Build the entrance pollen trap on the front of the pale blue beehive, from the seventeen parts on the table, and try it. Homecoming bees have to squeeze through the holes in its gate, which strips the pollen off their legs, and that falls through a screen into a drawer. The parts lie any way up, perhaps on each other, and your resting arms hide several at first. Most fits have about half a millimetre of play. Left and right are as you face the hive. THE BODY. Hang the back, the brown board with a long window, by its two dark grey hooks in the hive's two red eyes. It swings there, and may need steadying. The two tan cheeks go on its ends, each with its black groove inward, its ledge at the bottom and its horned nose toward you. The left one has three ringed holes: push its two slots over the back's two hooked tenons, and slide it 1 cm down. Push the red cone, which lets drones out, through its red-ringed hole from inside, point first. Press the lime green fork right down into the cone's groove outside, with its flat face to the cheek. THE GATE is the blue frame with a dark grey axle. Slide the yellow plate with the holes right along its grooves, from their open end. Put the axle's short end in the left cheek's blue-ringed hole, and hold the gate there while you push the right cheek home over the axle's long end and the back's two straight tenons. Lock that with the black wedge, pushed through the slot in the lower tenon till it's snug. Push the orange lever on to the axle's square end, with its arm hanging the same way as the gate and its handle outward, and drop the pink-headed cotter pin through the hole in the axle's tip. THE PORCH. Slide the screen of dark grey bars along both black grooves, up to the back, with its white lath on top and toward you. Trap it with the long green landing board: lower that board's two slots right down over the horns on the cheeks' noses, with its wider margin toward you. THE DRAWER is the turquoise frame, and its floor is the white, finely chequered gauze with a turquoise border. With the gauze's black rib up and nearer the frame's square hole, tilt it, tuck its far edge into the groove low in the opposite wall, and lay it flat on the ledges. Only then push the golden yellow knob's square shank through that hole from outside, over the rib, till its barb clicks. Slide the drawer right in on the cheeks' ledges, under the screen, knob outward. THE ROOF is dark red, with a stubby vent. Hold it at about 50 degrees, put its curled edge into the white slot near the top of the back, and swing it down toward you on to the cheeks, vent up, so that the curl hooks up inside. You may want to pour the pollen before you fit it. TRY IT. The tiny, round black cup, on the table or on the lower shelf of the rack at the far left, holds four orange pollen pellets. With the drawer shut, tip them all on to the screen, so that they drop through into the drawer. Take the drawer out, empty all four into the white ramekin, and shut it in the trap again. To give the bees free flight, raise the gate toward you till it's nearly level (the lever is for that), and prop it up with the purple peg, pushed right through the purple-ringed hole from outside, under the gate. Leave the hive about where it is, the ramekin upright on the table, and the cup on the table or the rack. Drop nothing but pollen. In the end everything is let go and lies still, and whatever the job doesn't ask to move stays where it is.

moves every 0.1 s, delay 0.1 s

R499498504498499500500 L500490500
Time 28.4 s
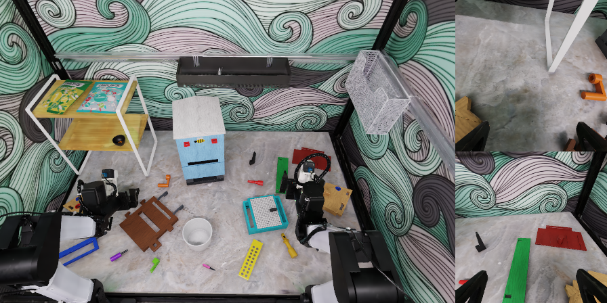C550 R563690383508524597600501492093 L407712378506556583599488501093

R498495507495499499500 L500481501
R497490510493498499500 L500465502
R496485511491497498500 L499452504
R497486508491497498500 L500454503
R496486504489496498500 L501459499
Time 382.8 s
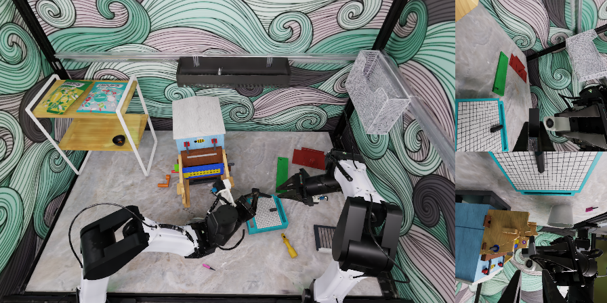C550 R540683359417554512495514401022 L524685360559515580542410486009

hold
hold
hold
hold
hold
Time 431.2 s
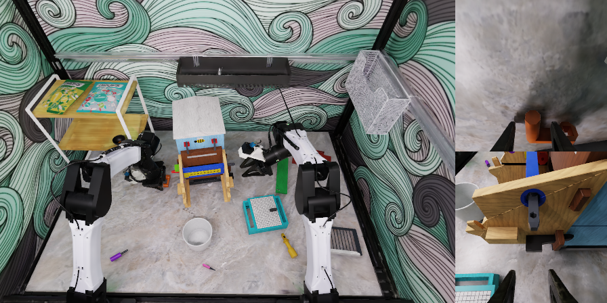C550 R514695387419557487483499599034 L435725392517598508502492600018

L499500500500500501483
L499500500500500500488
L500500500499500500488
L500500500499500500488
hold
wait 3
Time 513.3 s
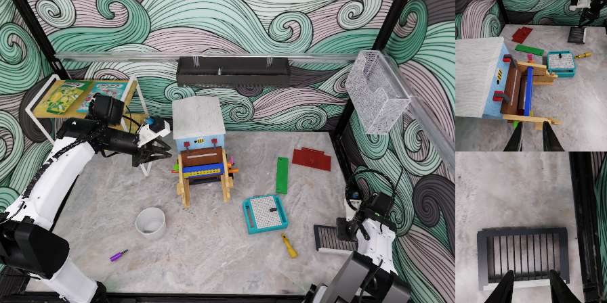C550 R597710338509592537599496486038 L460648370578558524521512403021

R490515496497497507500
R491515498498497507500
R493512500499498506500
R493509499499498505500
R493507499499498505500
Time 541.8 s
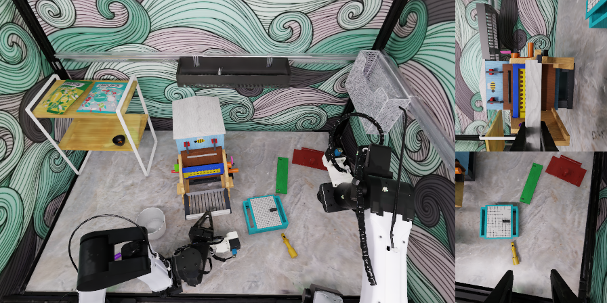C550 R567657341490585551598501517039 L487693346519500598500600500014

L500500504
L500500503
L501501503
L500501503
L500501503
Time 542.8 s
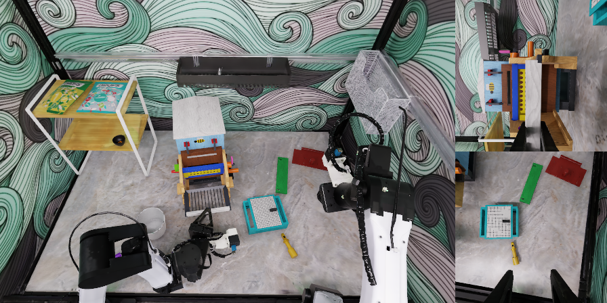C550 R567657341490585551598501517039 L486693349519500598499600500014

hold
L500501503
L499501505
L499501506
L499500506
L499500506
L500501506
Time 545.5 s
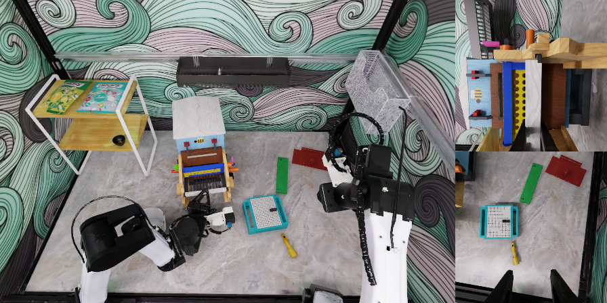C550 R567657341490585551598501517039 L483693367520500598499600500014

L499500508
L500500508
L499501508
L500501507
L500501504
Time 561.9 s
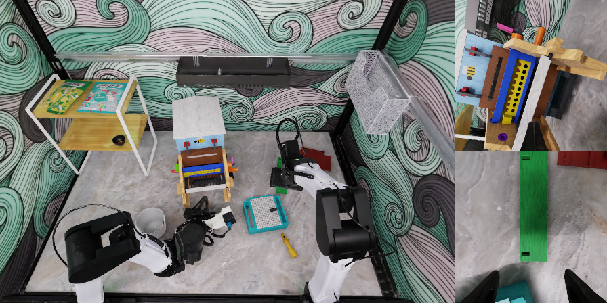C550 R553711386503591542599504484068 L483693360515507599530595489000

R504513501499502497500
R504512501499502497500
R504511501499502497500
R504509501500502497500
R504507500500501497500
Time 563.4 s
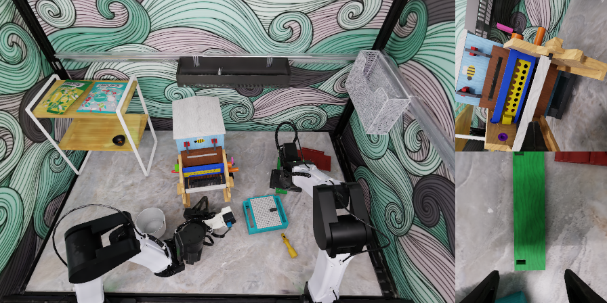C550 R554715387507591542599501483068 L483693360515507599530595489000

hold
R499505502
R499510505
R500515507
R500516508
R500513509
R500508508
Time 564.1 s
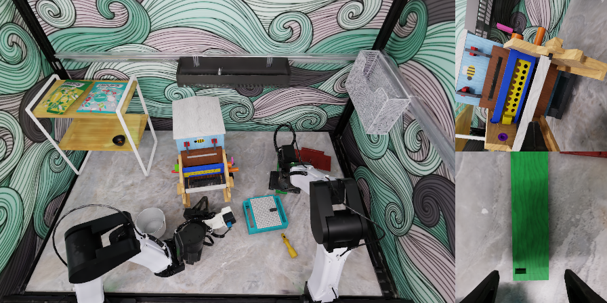C550 R554721388507591540599500483068 L483693360515507599530595489000

R501506508
R501505507
R501505507
R502505507
R502504507
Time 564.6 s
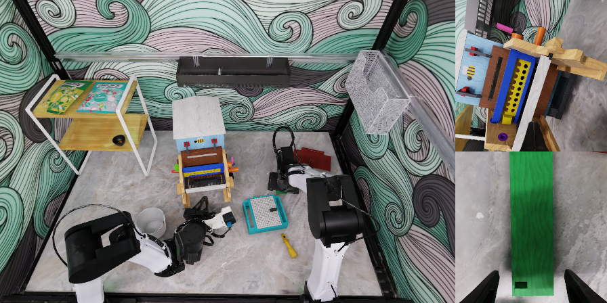C550 R554725390507591541599500483068 L483693360515507599530595489000

R502504507
R502501506
R502499506
R502499504
R502499503
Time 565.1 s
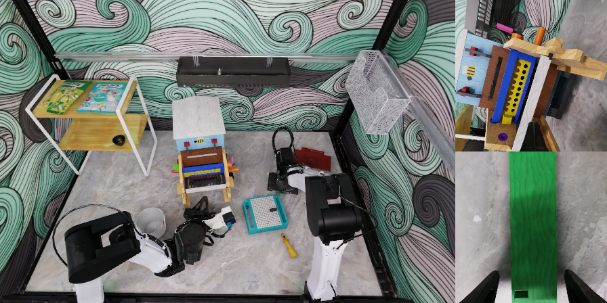C550 R554726391507591542599501483068 L483693360515507599530595489000

R502499503
R502499503
R501499503
R500499502
hold
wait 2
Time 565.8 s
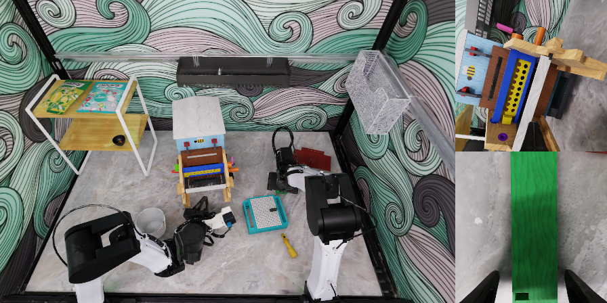C550 R554726392506591542599501483068 L483693360515507599530595489000

R500499501500500501460
R500499500500500501460
R500499500500500501460
R499499499500500501460
R499499499500500501460
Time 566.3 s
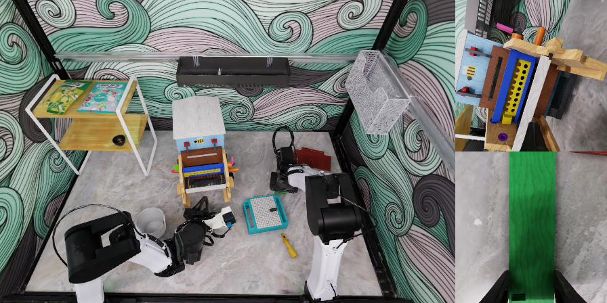C550 R554726392506591542599501483044 L483693360515507599530595489000

R499499499500500501460
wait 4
R500495499
R500490499
R500480499
R500469499
R500466499
R500465502
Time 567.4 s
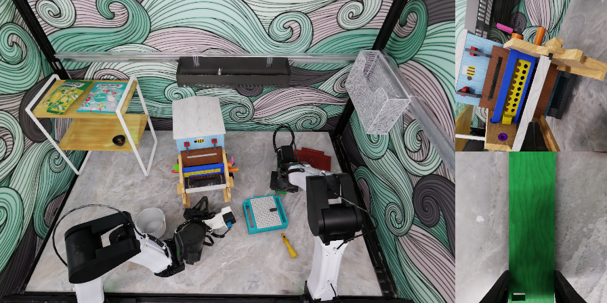C550 R554723391505592539599502484044 L483693360515507599530595489000

R500472503503500499490
R501480503
R501485503
R501486504503501499490
R500485505504501499490
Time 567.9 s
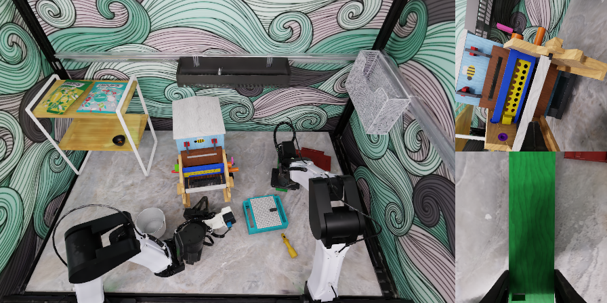C550 R554719390505592538599501484044 L483693360515507599530595489000

R500485506505501499490
R500486506505500499490
R501488505504500499490
R502493504
R502498503
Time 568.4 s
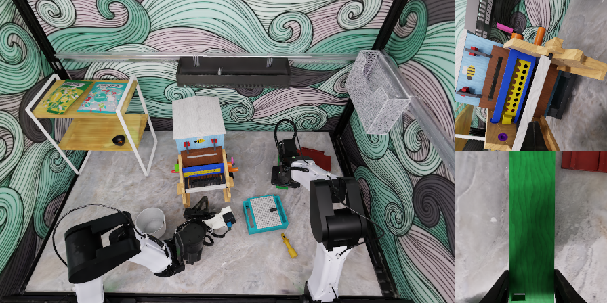C550 R554716391505591541599502484044 L483693360515507599530595489000

hold
hold
hold
hold
hold
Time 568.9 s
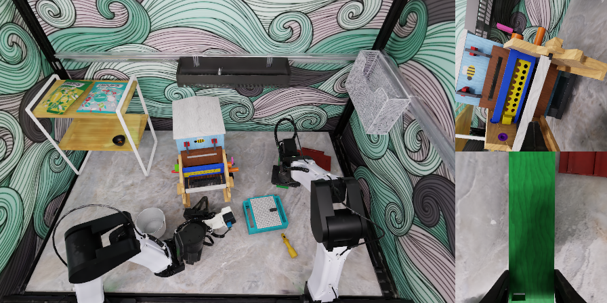C550 R554715392506591542599501483044 L483693360515507599530595489000

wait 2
R499502499
R499502499
R495497500501501503490 L500493498499504501540
R490493500503502507490 L500487496498508502540
R481483501507504513490 L498478490496515504540
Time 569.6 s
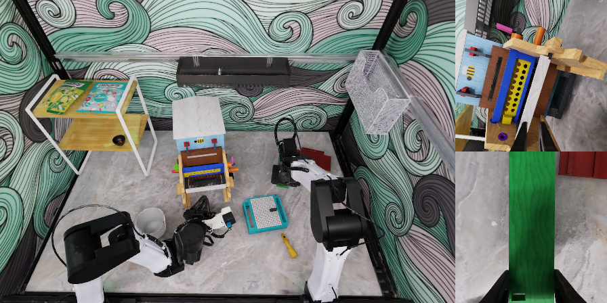C550 R554715392506590543599502483044 L483692359517508598528595487039

R473474501510505520490 L498473484495520506528
R465468499512504524490 L494479479494523508521
R460466498512504527490 L494488475493525511508
R458466496511503528490 L494501471492527513500
R458466495510502529490 L495508469492528514500
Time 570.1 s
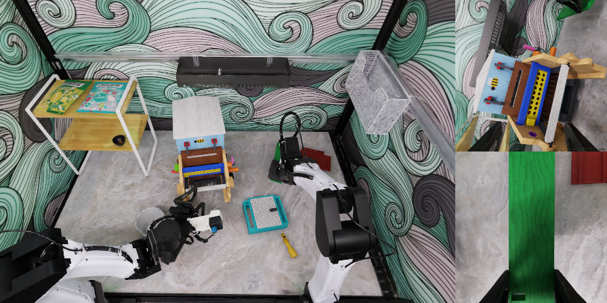C550 R545704392489583555594527479044 L479678351541512590524594477066

R459465494509500530490 L503507477494529511500
R459463492508499530490 L511503486496529508500
R468472494506499523490 L514504493498522506500
R466470491505497524490 L517495496501523503500
R465468488505496525490 L520481499505525499500
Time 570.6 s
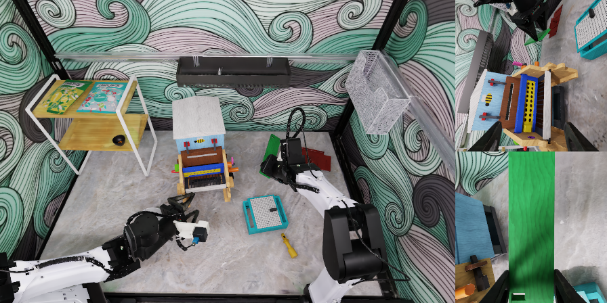C550 R534691390467570564581556480044 L479679346565521573508594466066

R463464483505495527490 L518471502508526497500
R462459481506494528490 L518464501510526496500
R468466486505494523490 L517469497510522496500
R469467484504493523490 L514470495511522496500
R469468481503492523490 L511470496512521496500
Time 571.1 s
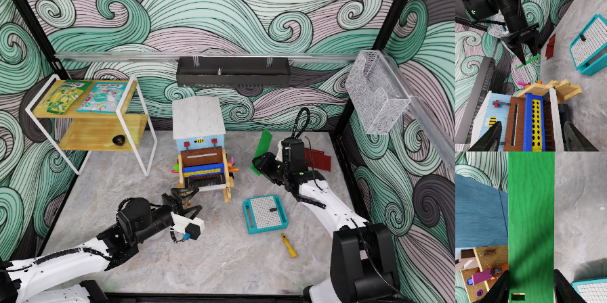C550 R525679385451556567565574486044 L482673347580516558504595468066

R472473480502492520490 L508469498512518496500
R472468477503490521490 L506465497514519495500
R472465475503489522490 L504465495515520495500
R475470476502490520490 L503469496514518496500
R474468473502488520490 L500469493515519496500
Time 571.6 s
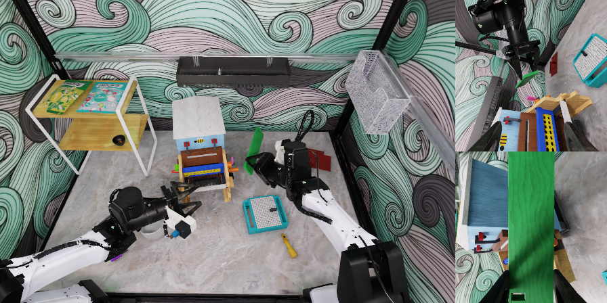C550 R518669377436542564547588491044 L481666347590508543503597475066

R474467470502487520490 L498469491516520497500
R476471471501487518490 L496472492516518497500
R477470467501486518490 L496474491516518498500
R477469464501485519490 L496477490516518498500
R480475467500486516490 L496480492514515499500
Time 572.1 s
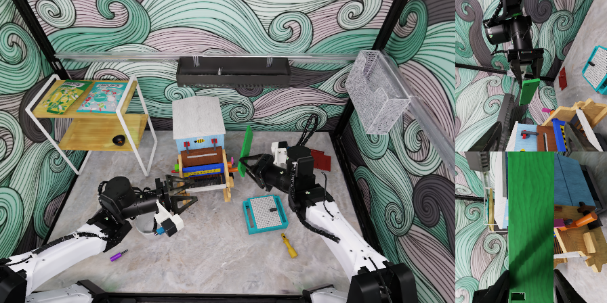C550 R511659367422527557529595496044 L479659345597501525502599487066

R478478464500483515490 L502484494511512499500
R477482461499481514490 L507487496509509499500
R480489467499484511490 L507491500507506500500
R479492463499482510490 L507493502506503500500
R479493460499481510490 L507493502505502500500
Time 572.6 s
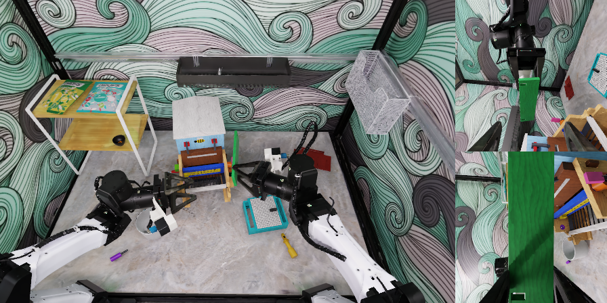C550 R505653356412515544515599497044 L479656344599499516502600493066

R481496463500483509490 L507494502504501500500
R484496463500483508490 L505495503504501499500
R487495466500484507490 L503495505503500499500
R488496468500484506490 L502495505503499500500
R489497470500485506490 L502495505503499500500
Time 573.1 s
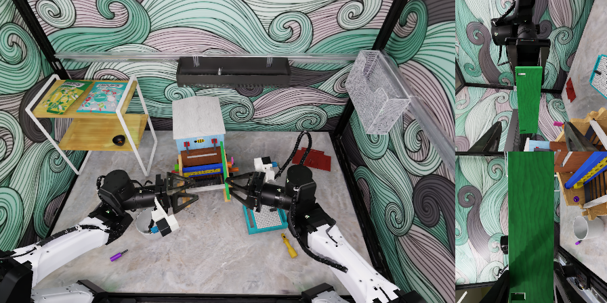C550 R500653344405508529507600497044 L481656343599499515502600494066

R491498475500488505490 L502495504503499500500
R493499478500489504490 L501496504
R494499481501491503490 L501499503
R495500483501491502490 L500501502
R495501483500492502490 L500502501
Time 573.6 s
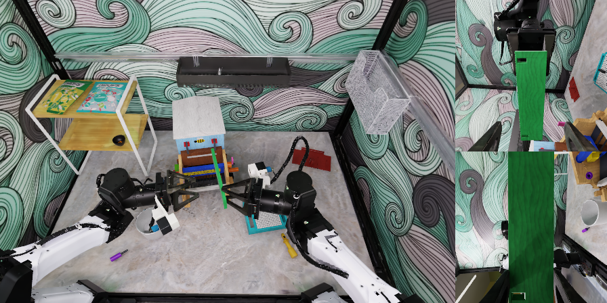C550 R498652338402504520504600496044 L481654344599498515503600497066

R495502484500492502490
R495502483500492502490
R496502487500493502490
R497502490500494501490
R498502492500495501490
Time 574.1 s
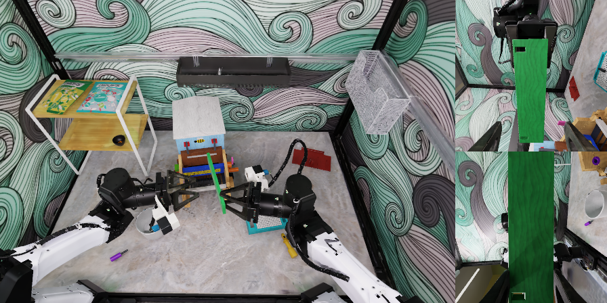C550 R497652335401503515502600496044 L481654344599498515503600497066

R498502493500496501490
R498502493500496501490
R498503494501496500490
R498502495501497500490
R499501497
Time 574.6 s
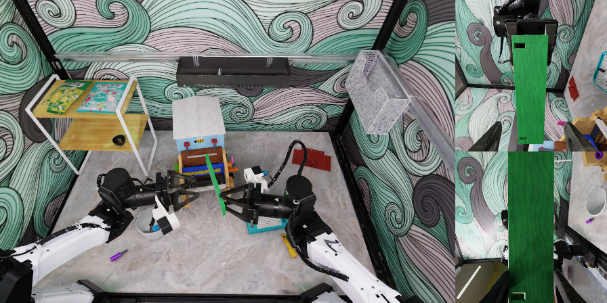C550 R497652333401502513502600496044 L481654344599498515502600497066

R499502498
hold
hold
hold
hold
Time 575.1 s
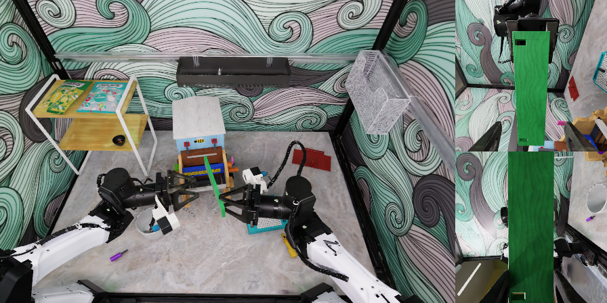C550 R496652333401502512502600496044 L481654344599498515502600497066

L502499501
L505499501
L508498502
L510496503
L510495504
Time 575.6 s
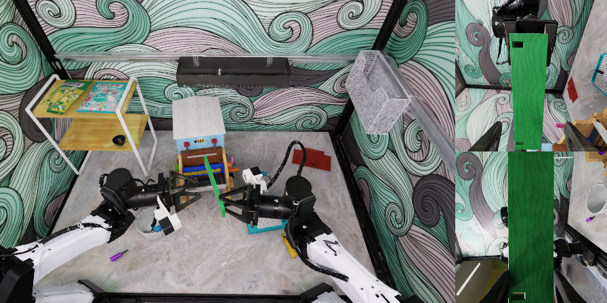C550 R496652333401502512502600497044 L484655344599499514502600496066

L510495504
L509496504
L509495504
L509494505
L509494504
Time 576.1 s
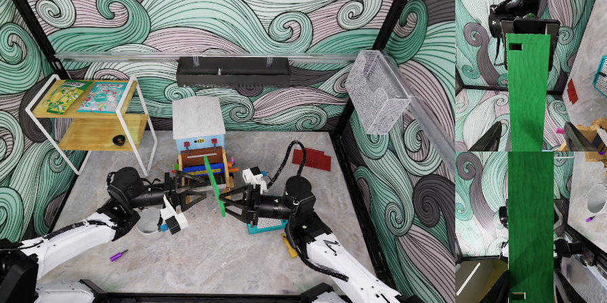C550 R496652333401502512502600497044 L487655344599499514502600495066

L509495504
L509495504
L509494504
L509493505503500499500
L507493504503500499500
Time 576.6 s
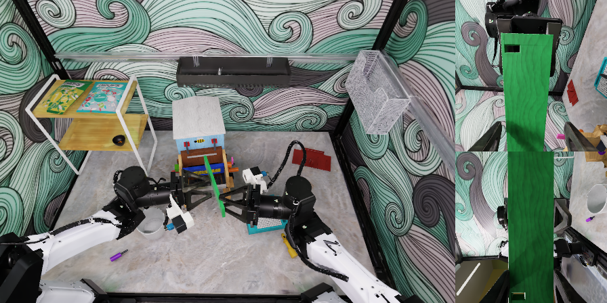C550 R496652333401502512502600497044 L491655345599500514501600495066

L506494504
L503494502
L502494502
L501493501503500499500
L501493501503500499500
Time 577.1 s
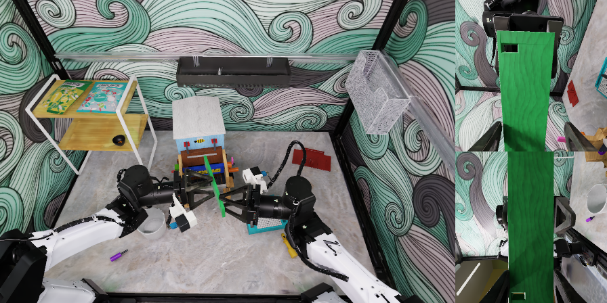C550 R496652333401502512502600497044 L492655346599500514501600495066

L501493501503500499500
L501493501
L501494501
L501497501
L500499500
hold
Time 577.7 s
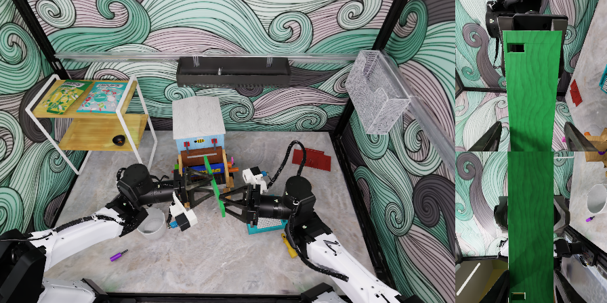C550 R496652333401502512502600497044 L492654346599499514502600497066

hold
L500499500500500499460
L500499500500500499460
L500499500500500499460
L500500500500500500460
L500500500500500500460
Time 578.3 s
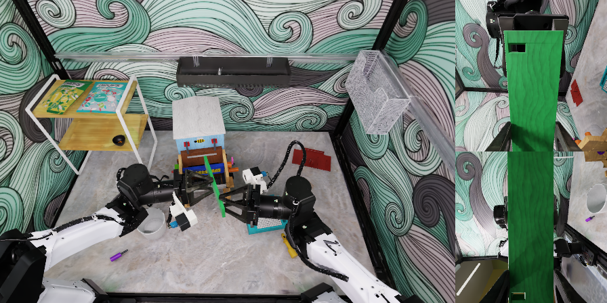C550 R496653333401502512502600497044 L492654346599499514502600497044

L500500500500500500460
hold
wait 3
R500499500500500500514
R500499500500500500513
R500499500500500500512
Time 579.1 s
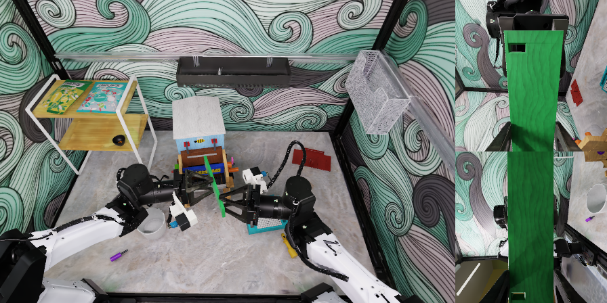C550 R496653333401502512502600497056 L492654346599499514502600497044

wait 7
R504499500
R508499500
R515499499
R519499498
R519499496
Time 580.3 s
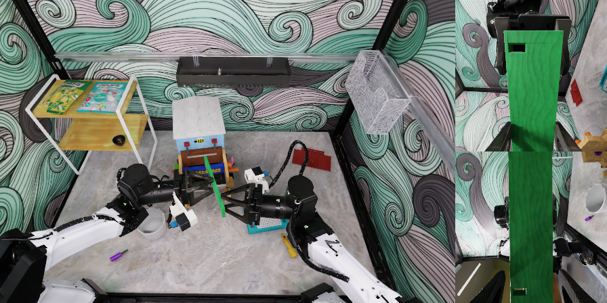C550 R499652333401502512501600497056 L492654346599499514502600497044

R516502495
R511506495
R509507496
R509507496
R511507497
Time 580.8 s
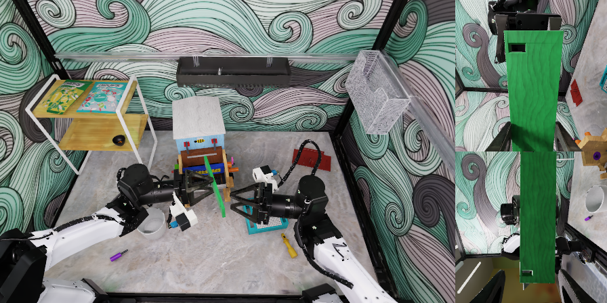C550 R504651332401501512501600497056 L492654346599499514502600497044

R511506497
R511507496
R508507496
R505507497
R503507497
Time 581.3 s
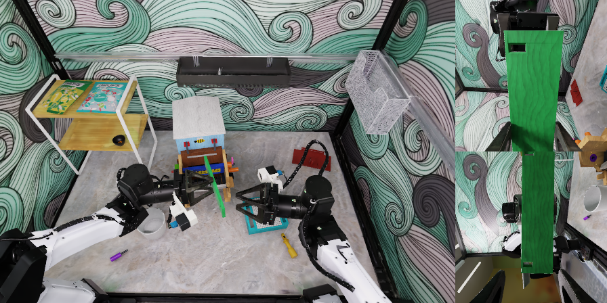C550 R507650332401501511501600498056 L492654346599499514502600497044

R502507499
R502507499
R502507499
R502505499
R501502500
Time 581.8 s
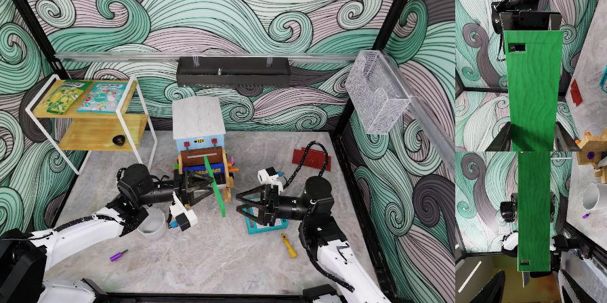C550 R507652331401502511501600497056 L492654346599499514502600497044

R501501500
hold
hold
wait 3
R500501501503501499500
R500502503507503498500
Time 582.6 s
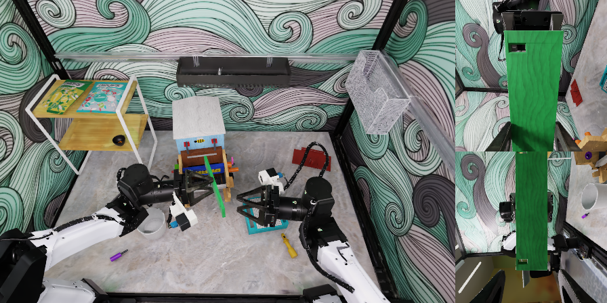C550 R507652331401502511502600498056 L492654346599499514502600497044

R501505505513505496500
R502507507518507494500
R503510510521509492500
R503512511523510491500
R504514511524510489500
